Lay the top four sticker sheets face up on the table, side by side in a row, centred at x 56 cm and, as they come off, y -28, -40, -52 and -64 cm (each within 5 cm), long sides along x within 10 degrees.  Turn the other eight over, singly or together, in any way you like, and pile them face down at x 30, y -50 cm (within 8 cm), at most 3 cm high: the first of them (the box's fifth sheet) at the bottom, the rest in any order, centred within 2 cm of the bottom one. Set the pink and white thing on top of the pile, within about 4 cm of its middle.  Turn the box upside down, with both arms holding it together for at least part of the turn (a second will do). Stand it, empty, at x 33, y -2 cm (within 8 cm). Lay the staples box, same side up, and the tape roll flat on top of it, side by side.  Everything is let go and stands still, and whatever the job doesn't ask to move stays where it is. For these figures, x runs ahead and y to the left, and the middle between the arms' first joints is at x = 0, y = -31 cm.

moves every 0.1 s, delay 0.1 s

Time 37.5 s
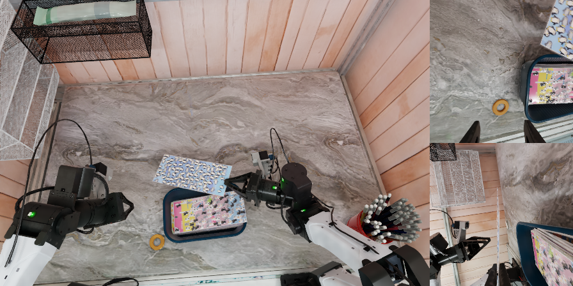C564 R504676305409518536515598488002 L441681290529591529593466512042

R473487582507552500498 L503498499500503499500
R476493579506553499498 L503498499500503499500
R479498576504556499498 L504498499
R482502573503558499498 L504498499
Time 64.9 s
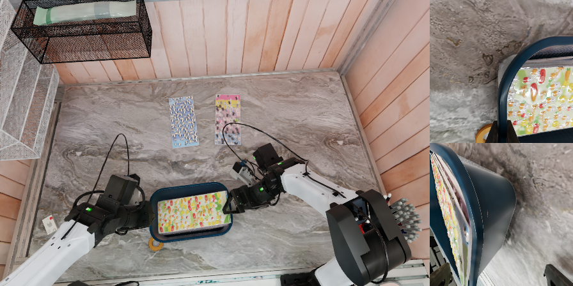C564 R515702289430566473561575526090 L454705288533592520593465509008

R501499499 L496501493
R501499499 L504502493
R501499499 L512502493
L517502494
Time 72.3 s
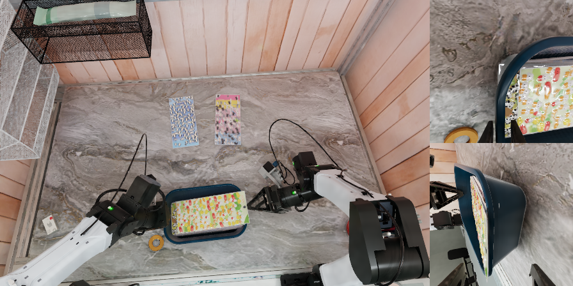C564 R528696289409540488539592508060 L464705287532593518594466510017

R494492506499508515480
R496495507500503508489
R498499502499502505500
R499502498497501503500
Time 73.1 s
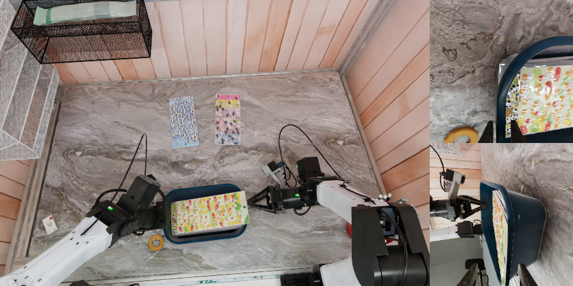C564 R525693291403525497525597506038 L464705287532593518594466510017

R500505495496501501500
R500505494496500501500
R500504494495500501500
R500504494495500501500
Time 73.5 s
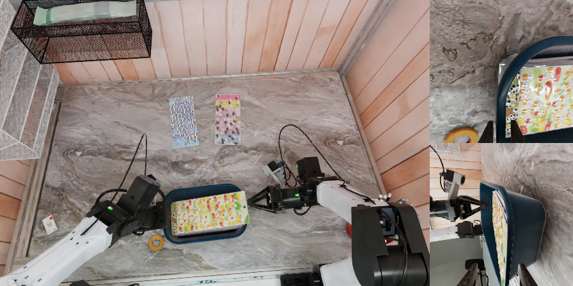C564 R525693291403525497525597506038 L464705287532593517594466510017

R500504494496500501500
R500504495496500501500
R500504495496500501500
R500504495496500501500
R500504495496500501500
R500504495496500501500
R500505495497500501500
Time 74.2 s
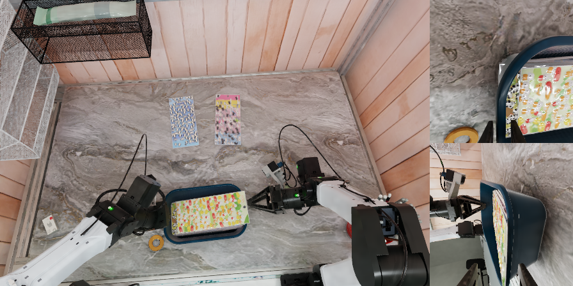C564 R525693291403525497525597505038 L464705287532593517594466510017

R500504496
R500503496
R500502497
R500502497
R500503497
R500503497
R500503497
R500503497
R500502498
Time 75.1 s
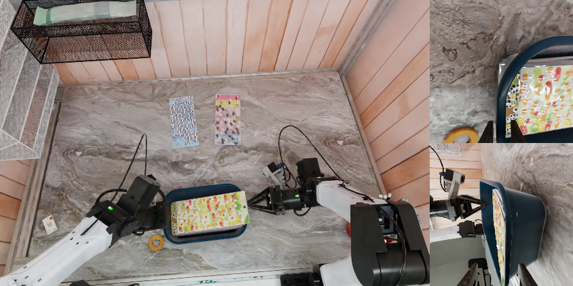C564 R525694290403524497524597503038 L464705287532593517594466510017

R500502499
hold
hold
R505495500500499498531
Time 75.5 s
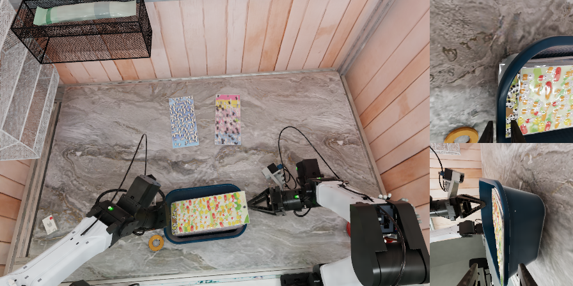C564 R525694290403524496524597503038 L464705287532593517594466510017

R509489500500498497531
R508494500502492487526
R505503497504485477510
R502513492504479468513
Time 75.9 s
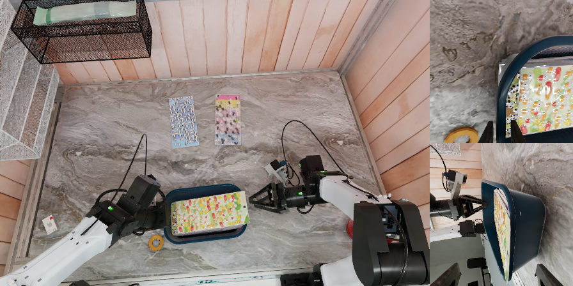C564 R527691292404528495528596506075 L464705287532593517594466510017

R502520488503476463508
R499523488501480466508
R496525489500484470500
R489525491499491479500
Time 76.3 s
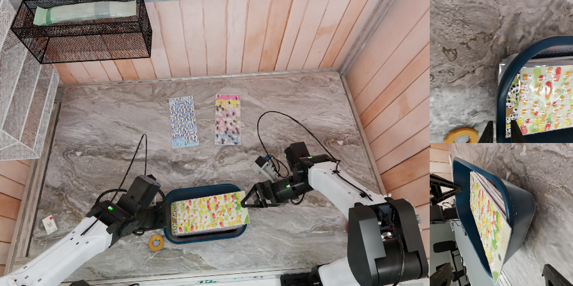C564 R525694290419554478550584521088 L464705287532593517594466510017

R484522496499496486500
R479520501500500491500
R476520503501502493500
R484515504501503494500
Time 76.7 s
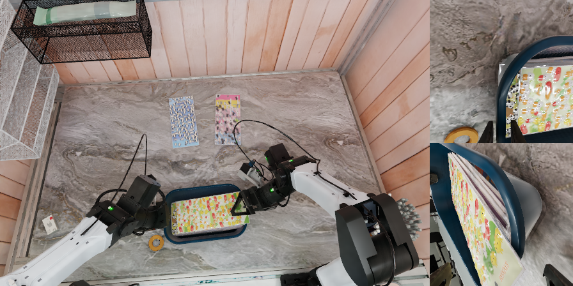C564 R519700287427562471557578526089 L464705287532593517594466510017

R492510506501503495500
R499506508501504496500
R501505505501503496500
R501505504501502496500
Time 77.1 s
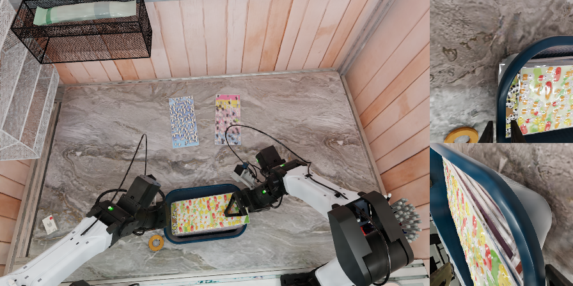C564 R516702287428563472558578525089 L464705287532593517594466510017

R502505503501501496500
R502505502501501496500
R502505502501501496500
R502505502501501496500
R502505501501501496500
R502505501500501496500
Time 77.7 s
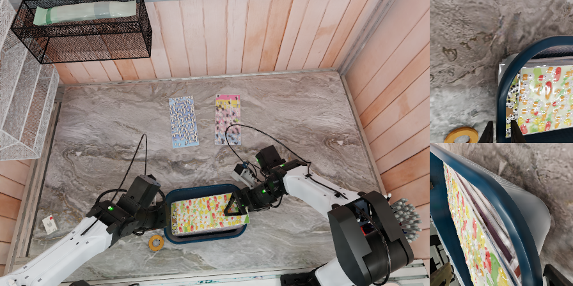C564 R516702287428563473558577525089 L464705287532593517594466510017

R502504501500501497500
R501503501
R501503501
R501503501
R501503501
R501503501
R501502500
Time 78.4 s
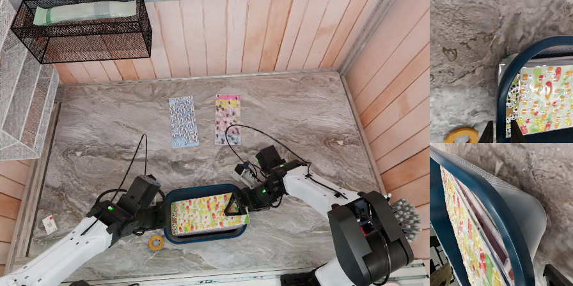C564 R516702288428564473560577524089 L464705287532593517594466510017

hold
hold
hold
hold
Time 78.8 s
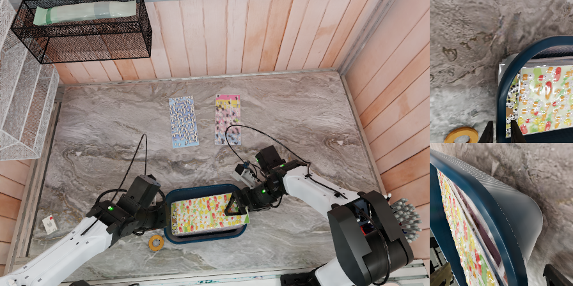C564 R516703288429565474561576524089 L464705287532593517594466510017

R498503499501499497476
R496505498502498495476
R497504499502499496487
R499503501501500497500
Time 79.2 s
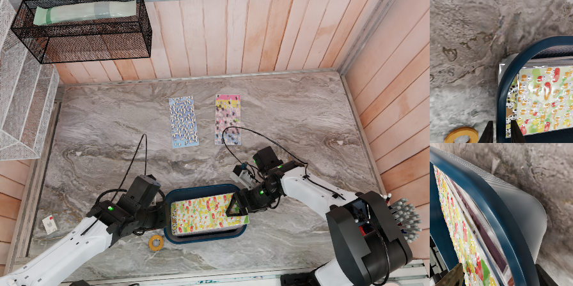C564 R515703287430567473562575525066 L464705287532593517594466510017

R508503503
R513503503
R518502503501500498500
R522501502501499499500
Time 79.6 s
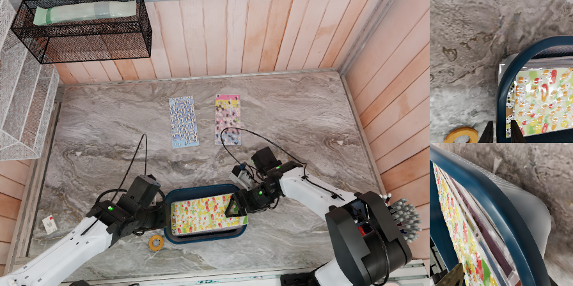C564 R515703287431567473562574525066 L464705287532593517594466510017

R523501501501499499500
R523500500500499500500
R522500498
R523499498499499500500
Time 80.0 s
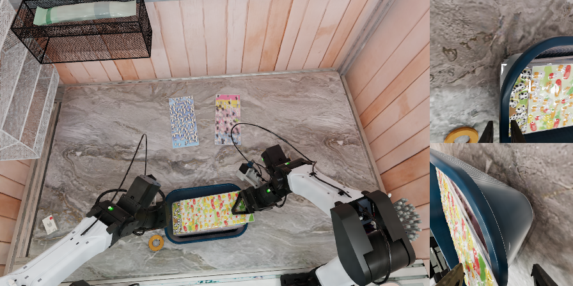C564 R520703288429565474560576524066 L464705287532593517594466510017

R522498497499499501500
R522498497499500501500
R516499497
R510499496
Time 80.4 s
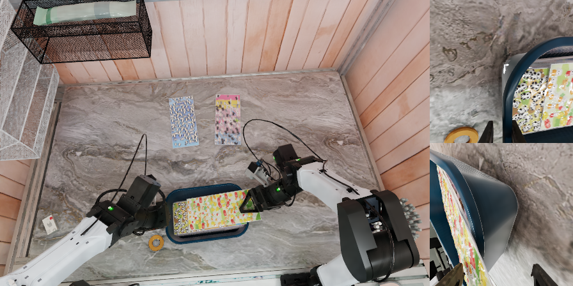C564 R526702289427564475559577523066 L464705287532593517594466510017

R508495496500498499514
R509490496500498499514
R506486498498505508500
R502483502498511517493
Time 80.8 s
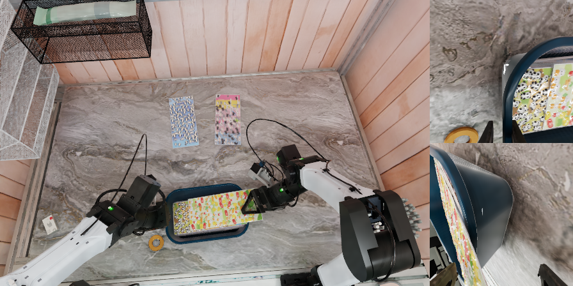C564 R528702288427564474560577522079 L464705287532593517594466510017

R497480503498516525486
R492477504499518530489
R489474508500519533489
R488471513501520534492
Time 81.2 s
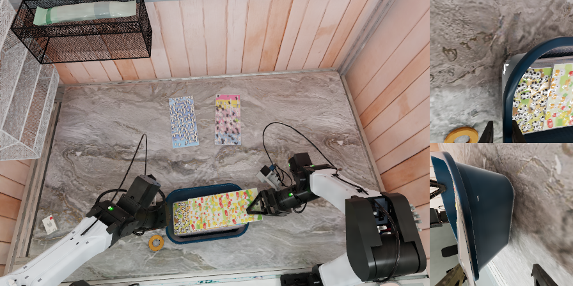C564 R528701286414548482548588507064 L464705287532593517594466510017

R491476513503515526475
R494480514504509518479
R496482514506504511489
R498485511505502508500
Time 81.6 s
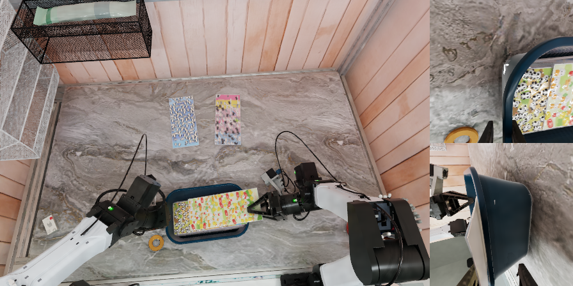C564 R526698287405530494530595499038 L464705287532593517594466510017

R499488507503502506500
R500489505503501505500
R500490505502501504500
R500490504502501504500
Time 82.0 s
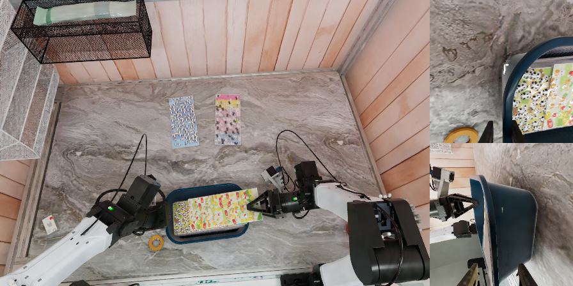C564 R525697288404528496528596501038 L464705287532593517594466510017

R500490504502501504500
R500490504502501504500
R500490504502501504500
R500490504502501504500
R500491504502501504500
R500493503502501503500
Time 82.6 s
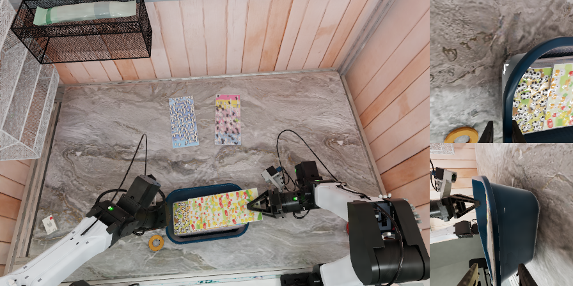C564 R525696289404526496526596500038 L464705287532593517594466510017

R500495503
R500497502
R500497502
R500498501
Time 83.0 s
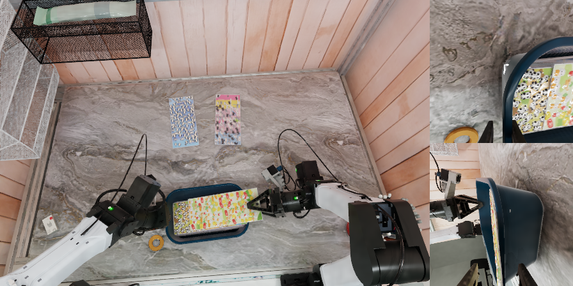C564 R525696289403525497525597501038 L464705287532593517594466510017

R500498501
R500498501
R500498501
hold
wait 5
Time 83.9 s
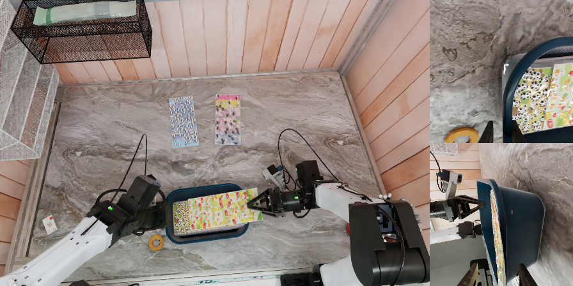C564 R525695289403524497524597501038 L464705287532593517594466510017

hold
hold
R504501499501502499500
R507501498501503499500
R509501496501504499500
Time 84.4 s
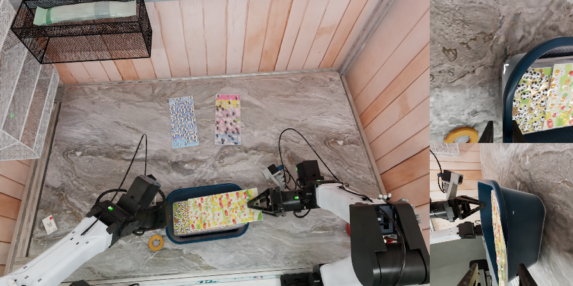C564 R526695290403524499524597502038 L464705287532593517594466510017

R509503495500504499500
R508504494500504499500
R506504494
R503503496
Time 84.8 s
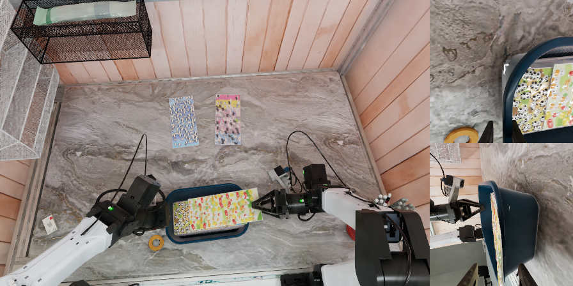C564 R528695289403524504524597501038 L464705287532593517594466510017

R501503498
R500503497
R500503497
R500501497500499499495
R500500497500499499495
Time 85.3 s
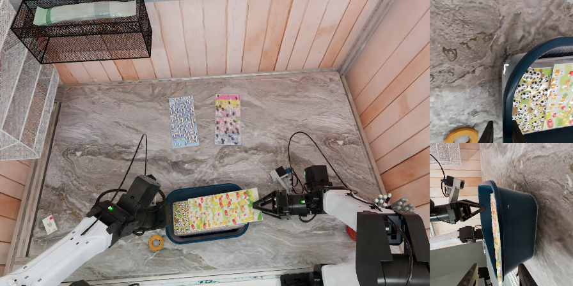C564 R529695289403524505524597501037 L464705287532593517594466510017

R500500497
R500500498
R500501498500500499466
R500501498500500499466
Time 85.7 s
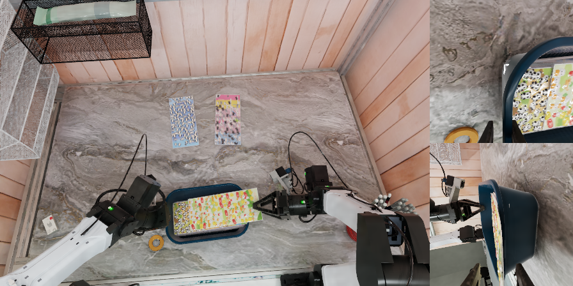C564 R529694289403524505524597501023 L464705287532593517594466510017

R500501498500500499487
R502508498499500496500
R502510498498500495500
R502510498498500495500
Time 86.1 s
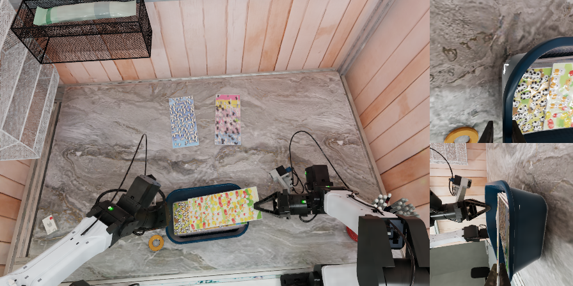C564 R528692289402521505521598503002 L464705287532593517594466510017

R502510498498500495498
R502511498498500495498
R502511498498500495498
R502510498498500495498
R502510498498500495498
R502510498498500495498
R502511498498500495498
R502511498498500495498
R502510498498500495498
R502510498498500495498
R502510498498500495498
R502510498498500495498
R502510498498500495498
R502510498498500495498
R502510498498500495498
R502509498498500496498
R502509498498500496498
R502509498498500496498
R502509498498500496498
R502509498498500496498
R502509498498500496498
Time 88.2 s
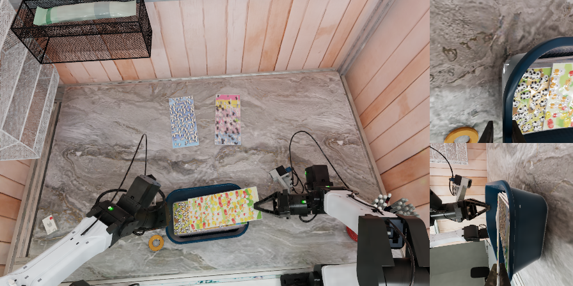C564 R528692289402520505521598503002 L464705287532593517594466510017

R502509498498500496498
R502508498498500496498
R502508498497500496498
R502508498497500496498
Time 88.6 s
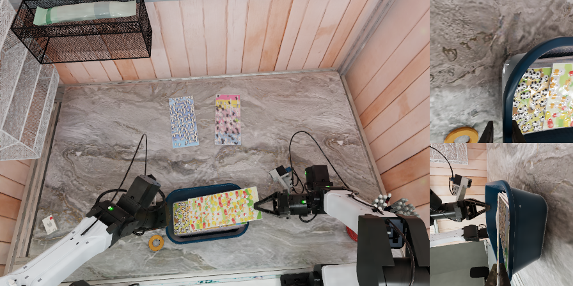C564 R528692289402520505521598504002 L464705287532593517594466510017

R502508498497500496498
R502508498497500496498
R503490498497502501498
R504472498498504505498
R504455499499505510498
R503441501500505515498
R501441506500506518499
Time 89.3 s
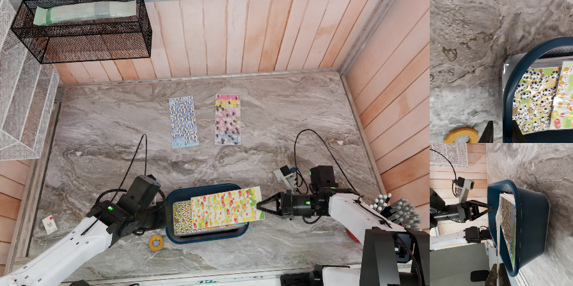C564 R530688288403522508522597502002 L464705287532593517594466510017

R500442510500507520499
R499452514500508518499
R499461516501507516499
R500468524501508513499
